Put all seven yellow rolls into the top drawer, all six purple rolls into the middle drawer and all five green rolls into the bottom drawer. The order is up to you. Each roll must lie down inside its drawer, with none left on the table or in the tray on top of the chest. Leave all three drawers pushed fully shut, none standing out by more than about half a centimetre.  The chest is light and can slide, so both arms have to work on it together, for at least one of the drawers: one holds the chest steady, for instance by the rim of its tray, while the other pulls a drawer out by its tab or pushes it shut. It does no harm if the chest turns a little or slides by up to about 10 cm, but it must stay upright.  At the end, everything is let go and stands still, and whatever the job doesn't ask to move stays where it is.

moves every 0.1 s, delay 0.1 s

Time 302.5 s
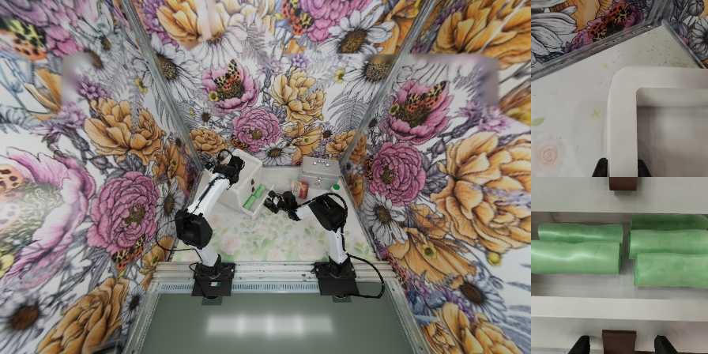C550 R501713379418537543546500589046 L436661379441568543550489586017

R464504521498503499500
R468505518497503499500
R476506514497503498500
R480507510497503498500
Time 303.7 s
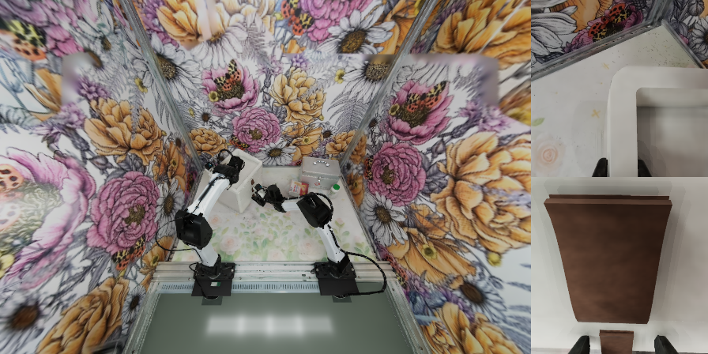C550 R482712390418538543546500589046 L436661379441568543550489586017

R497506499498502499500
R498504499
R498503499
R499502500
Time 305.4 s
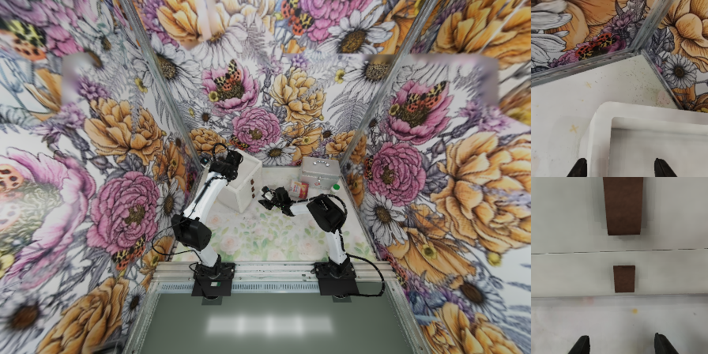C550 R495706382420541544550503587046 L436647382439560553545471585045

R516479492 L524501470477505503500
R513492493 L521510470475503505500
R511497495 L513524473474503506500
R510496496 L506531478475502506500
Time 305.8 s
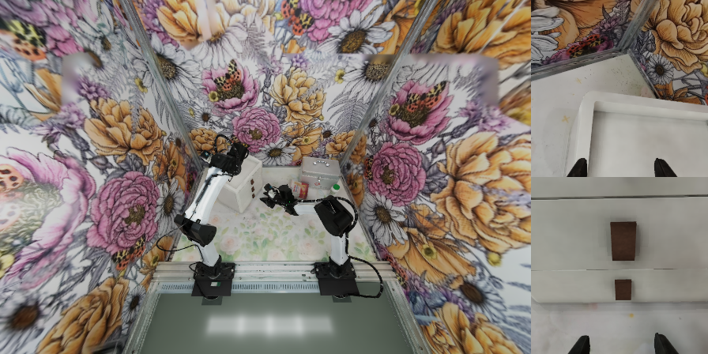C550 R497700380419539544549502587046 L444635379442560556546467583045

R510495497 L501534482475502506500
R507493498 L501532486477503506500
R504492499 L502531489479503505500
R501495499 L502531489479504505500
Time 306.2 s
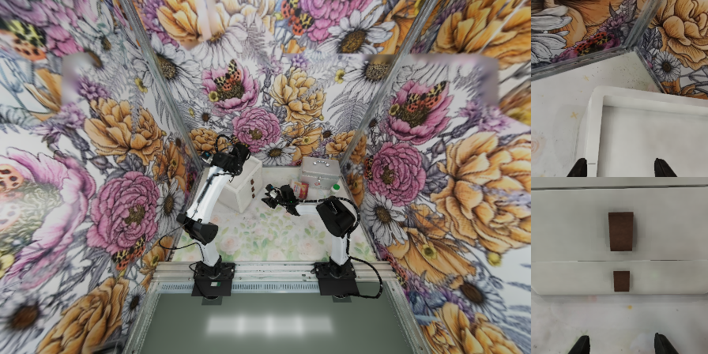C550 R499700380419539544548502587046 L444636376441561553545471584045

L503528490481504504500
L502522489484503503500
L501515489488503502500
L500509491491502502500
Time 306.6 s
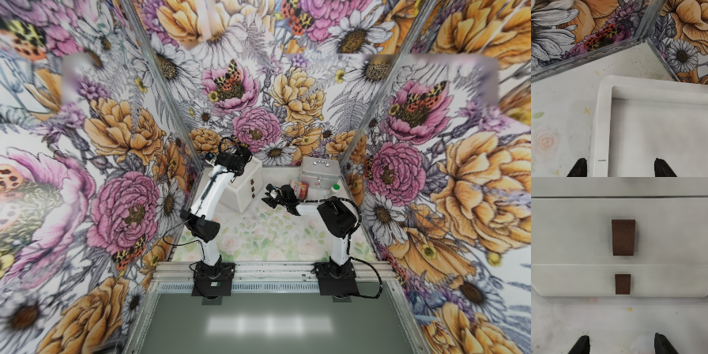C550 R500698379419539544548501588046 L444641376440565546547482586045

L499504493495501501500
L499501496
L499500497
L499499497
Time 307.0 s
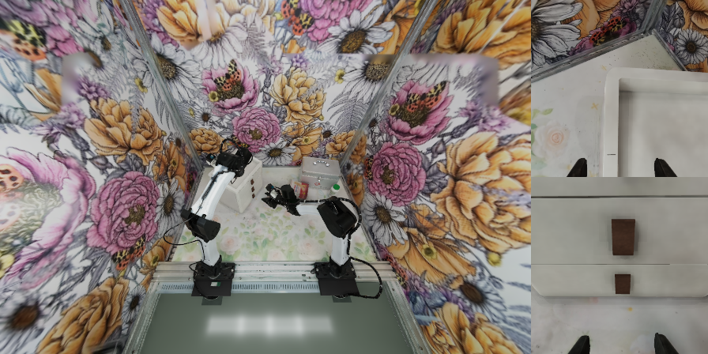C550 R500698379419539544548501588046 L445643374440567544548487587045

L499499497
L498499498
L498499498
L498499498
L498499498
L498499498
L498499498
L498499498
L498499498
L498500498
L498500497
L498501497
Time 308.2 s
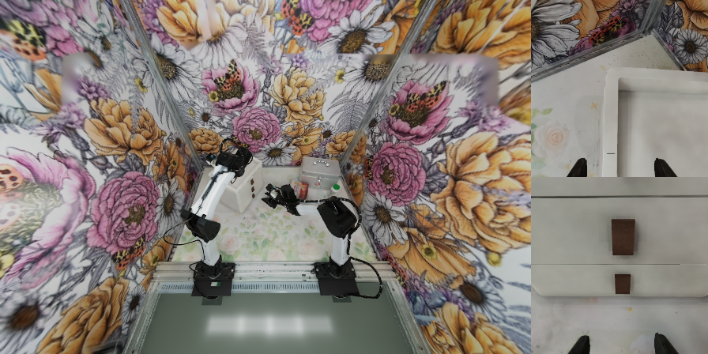C550 R500698379419539544548501588046 L445643374440567544548486586045

L498501497
L498501497
L498501498
L498501497
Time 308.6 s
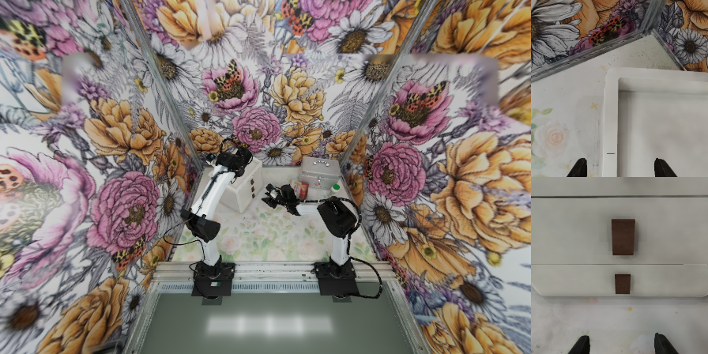C550 R500698379419539544548501588046 L445643374440567544548486586045

L498501497
L498501497
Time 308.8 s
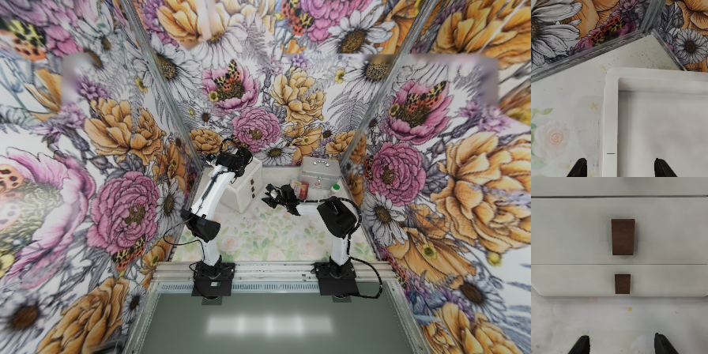C550 R500698379419539544548501588046 L445643374440567544548486586045

done
